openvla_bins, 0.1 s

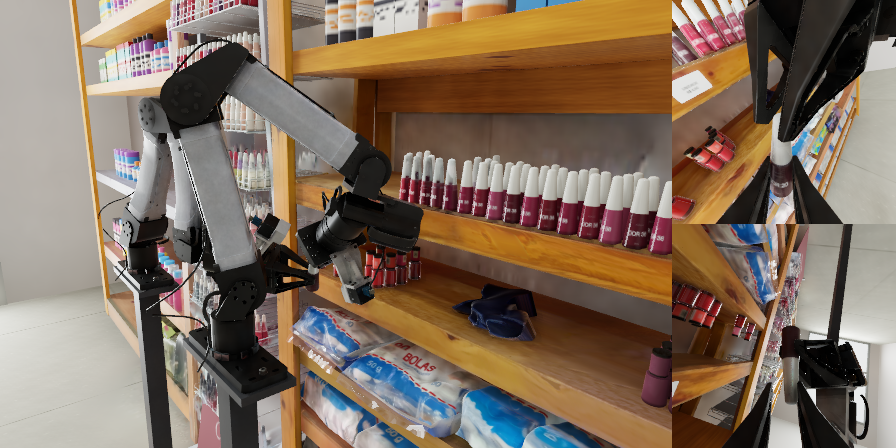R -32 55 844, -31 39 87, -82 35 -45, 27. L -48 94 874, 98 18 -10, -19 61 -77, 23. Camera 379, 0 -97 -23

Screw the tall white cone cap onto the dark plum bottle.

128 127 127 128 128 127 74 129 124 131 126 126 127 24
